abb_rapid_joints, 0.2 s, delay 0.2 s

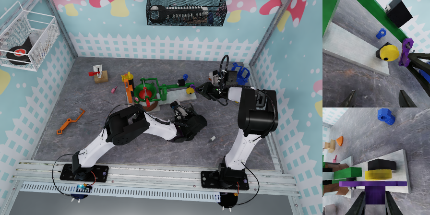R joints -3 106 59 -4 -45 21, 431 -205 81, 48 69 -55, 11 -67 -74, 25. L joints -69 135 85 15 -63 -74, 330 -141 62, 96 -4 -27, 15 -75 65, 53. Camera -198 -32 845, 56 2 -83, 5 -100 1
T_ROB_R: MoveAbsJ [-2.7,105.8,59.1,-3.8,-45.2,20.9], vmax, fine, tool0;
T_ROB_R: g_MoveTo 25.0;
T_ROB_L: MoveAbsJ [-69.2,135.0,84.9,15.5,-62.7,-73.8], vmax, fine, tool0;
T_ROB_L: g_MoveTo 52.6;

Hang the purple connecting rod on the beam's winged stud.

T_ROB_R: MoveAbsJ [-5.1,110.4,55.0,9.5,-57.7,32.6], vmax, fine, tool0;
T_ROB_R: g_MoveTo 0.0;
T_ROB_L: g_MoveTo 53.7;
